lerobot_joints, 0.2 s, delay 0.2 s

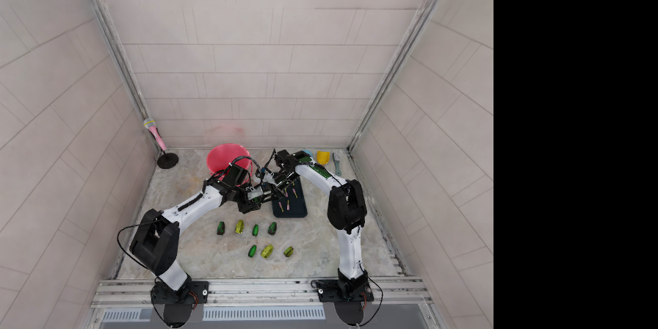R joints 25 123 105 -74 -54 -64, 313 -8 149, -36 72 -59, -91 -14 38, 22. L joints -34 93 68 -32 22 40, 303 20 144, 21 -61 -77, 98 19 12, 61. Camera -127 66 892, 65 -1 -76, -1 -100 0
{"right_j1.pos": 25.1, "right_j2.pos": 122.9, "right_j3.pos": 105.4, "right_j4.pos": -74.3, "right_j5.pos": -54.0, "right_j6.pos": -64.1, "right_grip.pos": 24, "left_j1.pos": -33.7, "left_j2.pos": 92.8, "left_j3.pos": 68.4, "left_j4.pos": -31.6, "left_j5.pos": 22.5, "left_j6.pos": 39.8, "left_grip.pos": 65}

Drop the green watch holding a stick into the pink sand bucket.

{"right_j1.pos": 18.1, "right_j2.pos": 116.1, "right_j3.pos": 94.2, "right_j4.pos": -61.1, "right_j5.pos": -52.6, "right_j6.pos": -59.5, "right_grip.pos": 24, "left_j1.pos": -30.6, "left_j2.pos": 90.9, "left_j3.pos": 70.4, "left_j4.pos": -40.4, "left_j5.pos": 24.8, "left_j6.pos": 44.0, "left_grip.pos": 54}
